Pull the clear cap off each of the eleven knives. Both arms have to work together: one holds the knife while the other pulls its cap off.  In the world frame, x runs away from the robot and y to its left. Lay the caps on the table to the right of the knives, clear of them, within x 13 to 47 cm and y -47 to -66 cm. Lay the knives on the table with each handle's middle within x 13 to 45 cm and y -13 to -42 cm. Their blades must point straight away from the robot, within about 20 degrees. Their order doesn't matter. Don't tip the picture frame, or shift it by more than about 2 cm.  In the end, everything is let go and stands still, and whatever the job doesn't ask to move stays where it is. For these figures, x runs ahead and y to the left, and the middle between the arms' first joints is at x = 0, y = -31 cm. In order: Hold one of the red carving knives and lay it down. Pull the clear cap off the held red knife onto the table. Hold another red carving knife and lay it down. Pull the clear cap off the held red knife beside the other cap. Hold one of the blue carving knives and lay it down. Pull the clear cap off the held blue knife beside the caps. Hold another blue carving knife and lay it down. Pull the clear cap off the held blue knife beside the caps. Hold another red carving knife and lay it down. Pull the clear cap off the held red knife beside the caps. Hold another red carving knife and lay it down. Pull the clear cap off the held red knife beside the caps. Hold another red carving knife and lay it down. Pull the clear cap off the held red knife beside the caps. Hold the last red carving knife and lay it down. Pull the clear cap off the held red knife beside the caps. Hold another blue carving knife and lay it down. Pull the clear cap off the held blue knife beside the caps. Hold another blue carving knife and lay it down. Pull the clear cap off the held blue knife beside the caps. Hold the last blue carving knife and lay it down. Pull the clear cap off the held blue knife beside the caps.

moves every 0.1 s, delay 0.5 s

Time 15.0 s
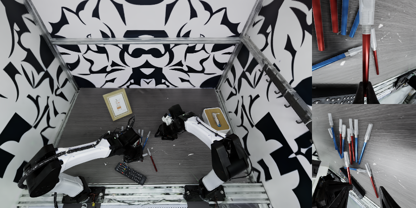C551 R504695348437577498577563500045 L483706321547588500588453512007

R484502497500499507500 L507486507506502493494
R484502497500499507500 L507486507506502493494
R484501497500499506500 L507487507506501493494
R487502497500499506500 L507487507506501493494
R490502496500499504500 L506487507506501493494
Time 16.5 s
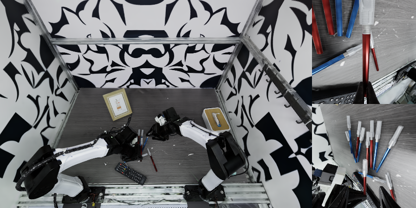C551 R492695349425566500566575498045 L482706321552586497586448505007

R496501495 L506489507505501495494
R496501495 L505490506504501495494
R496500496 L505490506504501495494
R497498499 L505490506504501495494
R497497500 L505490506504501495494
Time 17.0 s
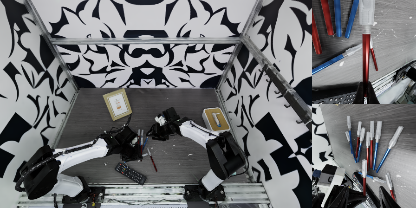C551 R492695349425566500566575498045 L482705322552585498585448505007

R498498500 L505490506504501495494
R498498499 L505490506504501495494
R498498499 L504491505504501496494
R498498499 L503494503503501497494
R498498499 L502497501
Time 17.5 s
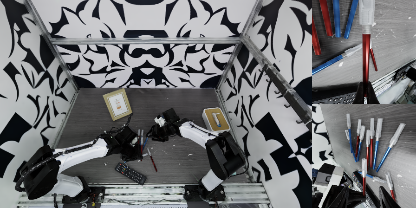C551 R492696348425566499566575498045 L482705322553585498585447505007

R498498499
R499498499
hold
hold
R491505500
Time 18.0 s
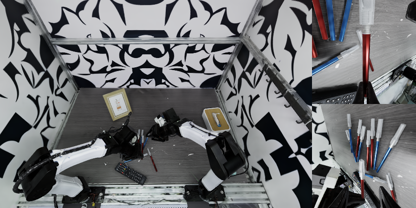C551 R492696348424565499565576498045 L483703323556583500583444502007

R484511501
R484512501
R486516504
R488516506
R488515507
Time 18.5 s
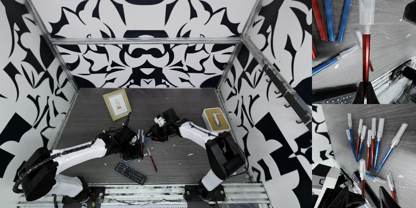C551 R491696348424565499565576499045 L484703323556583501583444502007

R489515506
R491513507501502498500
R493511507501502498500
R494511507501502498500
R494509507501502498500
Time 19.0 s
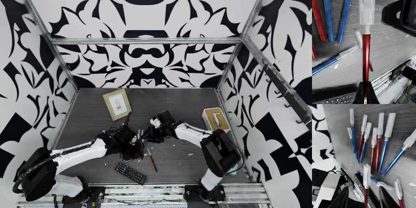C551 R485699346423563497564577500045 L484702323556583501583444502007

R493509507501502498500
R494508508501502498500
R495505508502502498500
R497503509502502499500
R498501509503502499500
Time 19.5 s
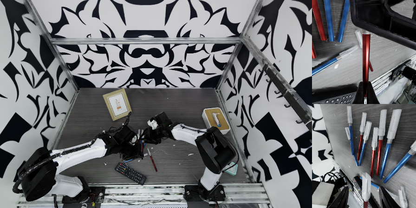C551 R481702346423564497564577499045 L484702323556583501583444502007

R498501509503502499500
R499501508502502499500
R499502508
R499502507
R499502507
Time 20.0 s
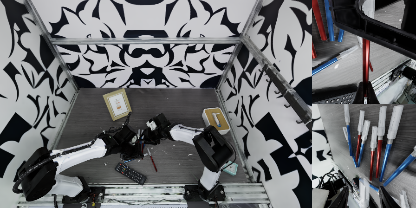C551 R480704346423564496564577499045 L484703323556583501583444502007

R499502507
R499502507
R499502507
R499502507
R499500506
R499498504
R499498503
R499498503
R499498503
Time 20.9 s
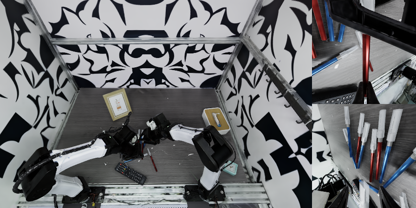C551 R480705347424565498565576499045 L484703323556583501583444502007

R499498503
R499498503
R499498502
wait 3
R500500500500500500460
R500500500500500500460
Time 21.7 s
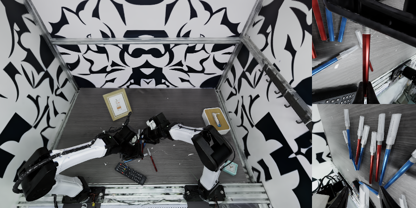C551 R480705348424565499565576499045 L484703323556583501583444502007

R501500500500500500475
R500499500500500500490
R500499500500500500490
R500499500499500500490
R500499503 L500500497
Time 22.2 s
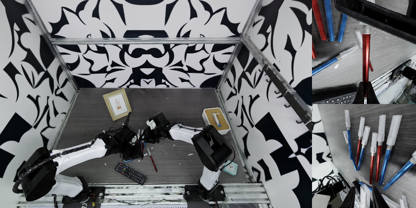C551 R480705348424565499565576499018 L484703323556583501583444502007

R500499507 L500500494
R500499513 L500500490
R501499518 L500500486
R502499523 L501500481
R504499527499503500490 L502500477499503500494
R517500519500501495490 L507501490500501504494
R532503511499499490490 L510504501500498507494
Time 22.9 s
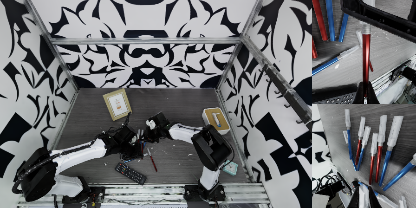C551 R479705348424565498565576501011 L483703323556583502583444503007

R534506502498498489490 L510504507500497508494
R542508502498499486490 L513506512500497511494
R545508500498498484490 L514507513500497514494
R550506502498498482490 L517509514500497517494
R540503500499498486490 L510508510500497514494
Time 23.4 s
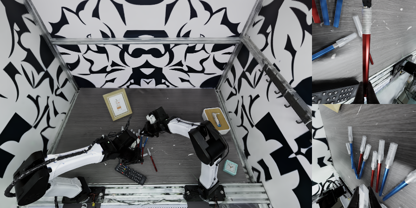C551 R480704358425566501566575500011 L484702317556583500583444500007

R541504499498498485490 L508510510500496515494
R544506497498497484490 L507511510500496518494
R550505500498497482490 L514512513500497520494
R541505498498498486490 L508511509500497516494
R542507497497498485490 L504512508500497517494
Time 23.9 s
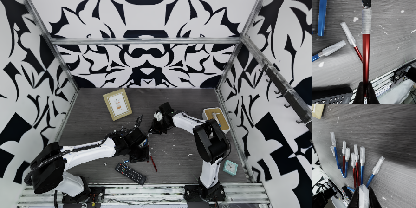C551 R494706363436577501577564499011 L492703320548588499588452499007

R544508495496498484490 L503513508500496519494
R550507499496498482490 L510513512500497521494
R540506498496498486490 L505513508500497518494
R543508497495498485490 L501514507500497519494
R544509495495497484490 L500515507500497521494
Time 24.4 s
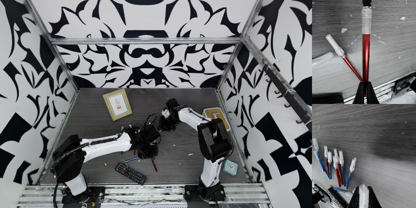C551 R508706366449586503586551499011 L499705324535594499594465499007

R550508497495498482490 L506516510500497523494
R541507495495498485490 L501516506500497519494
R542506495495498485490 L492522502499497517494
R544507495495498484490 L485527500499497516494
R550507497495498482490 L491531502500497514494
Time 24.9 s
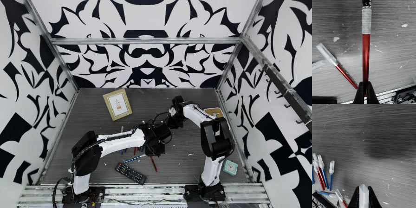C551 R522707370463593503593537500011 L506706328521598500598479499007

R541506495495499485490 L493527503500498512494
R537510494495499487490 L492522501501498510494
R531513492494498488490 L492515501501498508494
R530515493494498489490 L493513501502498507494
R527515493495499490490 L493515501501498506494
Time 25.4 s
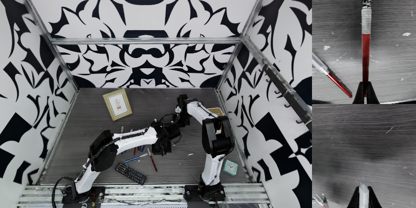C551 R536709373480598504598520500011 L511711330509600499600491500007

R525512494496499492490 L493516501501498506494
R518508494496499494490 L492516500501498507494
R513510491495499496490 L490516499500498508494
R509513489495499497490 L489515499500498508494
R507513490495499498490 L489515499500498508494
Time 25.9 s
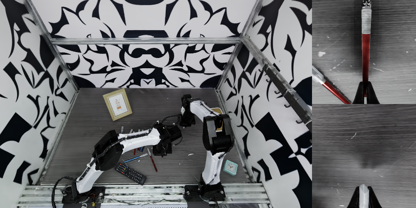C551 R547713375493600502600507500011 L511716331505600499600495500007

R507515489495499498490 L489515499500498508494
R507517487494500498490 L489515499500498508494
R507516485494500498490 L489515499500498508494
R507513485494500498490 L489514499500498508494
R507510486495500498490 L489514499500498508494
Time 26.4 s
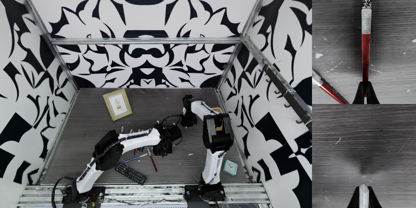C551 R551715376498600503600502501011 L512716331506600500600494500007

R506508486495500499490 L490513499500499507494
R506508485494500499490 L491509499500499506494
R506507485494500499490 L491508498500499506494
R506507485494500499490 L491508498500499506494
R506507485494500499490 L491508498500499506494
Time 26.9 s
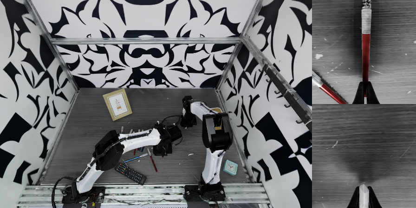C551 R551717377498600504600502501011 L512717331505600500600495500007

R506507485494500499490 L491508498500499506494
R506507485494500499490 L491508498500499506494
R506507485494500499490 L492507498500499505494
R506505486494500499490 L494505499500499504494
R504503489495500499490 L496502500
R502502492497499499490 L498501500
R501502494
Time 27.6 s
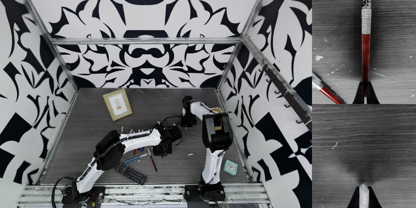C551 R551718377498600504600502501011 L511718331503600500600497501007

R501502495
R501500496
R501500497
R501500497
R501500497
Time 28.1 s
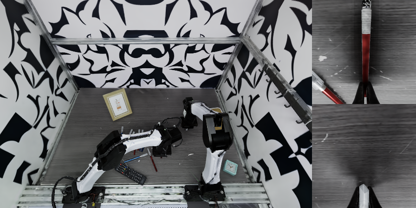C551 R552719374499600501600501501011 L509719331500600500600500502007

R501500497
R501500497
R500500497
R500500497
R500500498
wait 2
R500500498499500500514 L500500500500500499515
R500500499499500500513 L500500500500500499515
R499500499499500500511 L500500500500500499512
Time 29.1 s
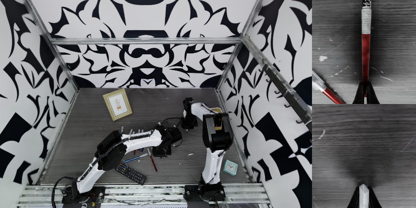C551 R552719374499600500600501501011 L509720331499600500600501502007

hold
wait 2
R500490501 L500489500
R500480501 L501478500
R496463497501500503500 L497463495500497499500
R492448493502500507500 L495448491500493499500
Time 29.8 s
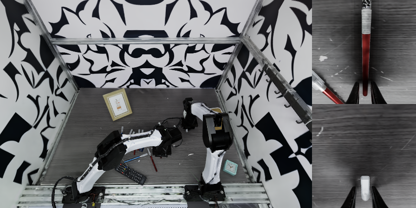C551 R553719373500600499600500501022 L509720331499600500600501502020

R485446482503500513500 L489452483501486498500
R480447475504501519500 L485460477501482497500
R483462479503501516500 L486473480501485497500
R481471473501500518500 L485484479501483498500
R479476472500500519500 L487490480501481498500
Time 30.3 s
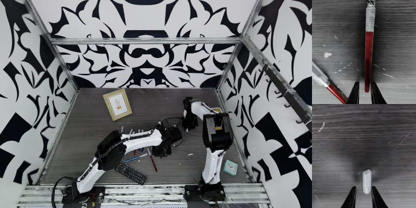C551 R553716372500600496600500501022 L508718330497600499600503503020

R481479476500500517500 L490490483501484498500
R481475480502500517500 L496492488502487496500
R482476483503500516500 L500496493503489494500
R483479481502500515500 L498501493502490495500
R484479483503500514500 L500500493502492495500
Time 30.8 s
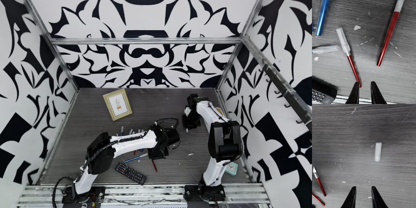C551 R548702364484599498599516500022 L502709323496600499598504521020

R487482489503499511500 L504495496502494494500
R489484491503499510500 L506493498502496494500
R490485492503500509500 L507492500502498494500
R490486491503500509500 L506493500502499495500
R491484491503500509500 L505495500502500496500
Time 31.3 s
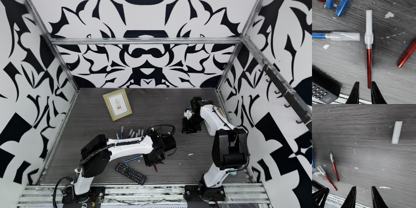C551 R543697356469595497595531499022 L497713317494600498593506536020

R491484492503500509500 L505495500501500496500
R491485492503500509500 L505496500501500496500
R492487493503500507500 L504495499501500497500
R493489495503500506500 L503494499501500497500
R494489498503500505500 L503493499501500497500
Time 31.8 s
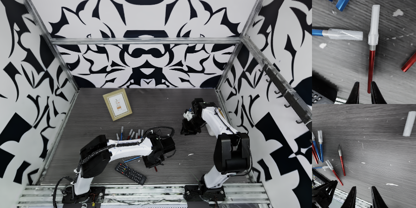C551 R541695353461592497592539499022 L497715317496600499592504540020

R495490498503500504500 L503493499
R496491499503500504500 L503492499
R496491499503500504500 L503492499
R496491499503500504500 L503492499
R496491499503500504500 L503492499
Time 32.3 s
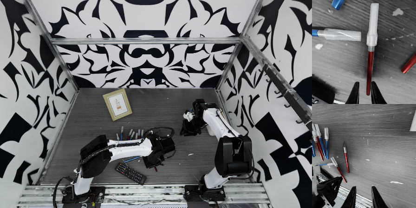C551 R539693351457590497590543499022 L498716317497600499592503540020

R496491499503500504500 L503491499
R496492499502499503500 L503491499
R497494499 L503491499
R498497500 L503491499
R499498500 L503491499
R499498501 L503492499
R499498501 L502492500
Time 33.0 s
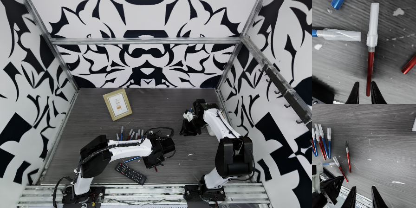C551 R539692351455589498589545500022 L498716317497600499592503540020

R499498502 L501494500
R499499502 L501496500
R499498502 L501497500
R500499502 L501498500
R500499502 L500497500
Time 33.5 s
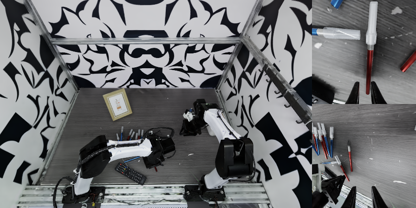C551 R538691350454589498589546500022 L498716316498600500592502540020

R499498502 L501498500
R499499502 L501497500
R500498502 L501497500
R499499502 L501497500
R499498502 L501498500
R500498502 L501497500
R499498502 L500500500500502499508
R499499502 L500503501500503499508
R500498502 L500505501500503499505
R499498502 L500507501500503500500
R499498502 L501508501
R500498502 L501509501
R499498502 L500512501
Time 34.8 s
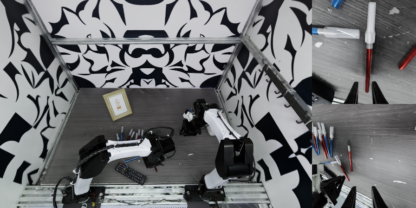C551 R538691350454589498589546500022 L498715316499600500592501540025

R499498502 L499514500
R499498502 L499514500
R500498502 L499516500
R499498502 L499517500
R499499502 L498517500
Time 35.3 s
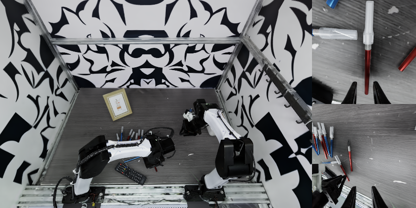C551 R538691350454589498589546500022 L499716317500600500592500539027

R500499502 L498519500
R499498502 L498520500
R500499502 L498521500499502502500
R500499502 L497522499499502503500
R499498502 L497522500499502503500
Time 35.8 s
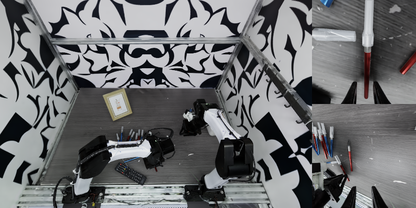C551 R538691350454589498589546500022 L499718317501600501592499539027

R500498502 L500500500500500500500
R500499502
R500499502 L500500500
R500499502
R500499502501500500524 L500500500500500500472
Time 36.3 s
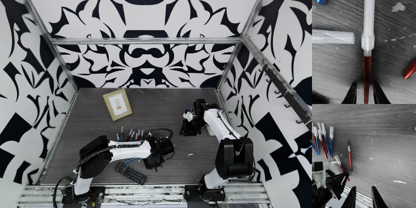C551 R538691350454589498589546500022 L499720317502600501592498539027

R499499502501500500524 L500500500500500500472
R499499502501500500513 L500500500500500500489
R500499502 L500500500500500500494
R500499502 L500500500500500500494
R500499502 L500500500500500500494
R499499502
R499498502
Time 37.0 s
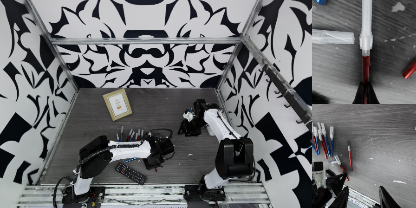C551 R538691350454589498589546500046 L499720317502600501592498539007

R500498502 L500490500
R500499502 L500480500499500501494
R499499502 L499466502500502500494
R500498502 L499453504501503498494
R500499502 L495452504501503497494
R488500501501500503500 L487466507502507492494
R476501501501500505500 L482482511504511488494
R463503501501501508500 L479494514504513485494
R454504500501501511500 L487498517505514483494
R454503501501502512500 L498497516505514482494
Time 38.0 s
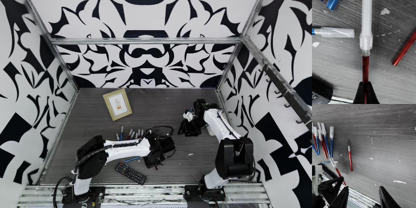C551 R538691350454589498589546500046 L500711317503600502592496538007

R453502504501503512500 L502496516505514481494
R452501505502503512500 L502495516505514480494
R449501506502503513500 L500495516505513480494
R449502505502503514500 L500494516505514480494
R448502506501504514500 L501493515505514479494
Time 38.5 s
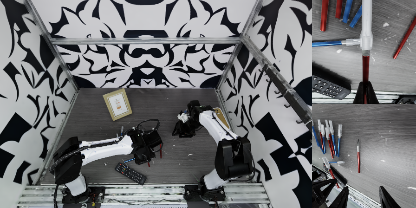C551 R529692349448585496585552501046 L490705319516599504594484529007

R448502507501504514500 L501492515505515479494
R448504508501503513500 L502492513504514481494
R448509508501503512500 L505491512504513482494
R451512508500503511500 L506491510504512483494
R463510508500503509500 L506492507504510487494
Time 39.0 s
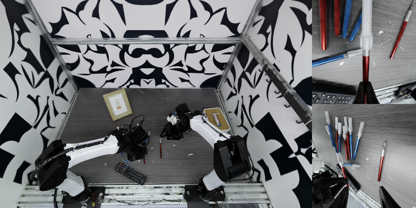C551 R511694347437578496578563501046 L485705324535594504592465517007

R469510509501503507500 L507492505504507490494
R474511509502503505500 L509493504504506492494
R474515506501502503500 L508494504503504494494
R478516505 L507495505503503495494
R482515506 L506495505503502495494
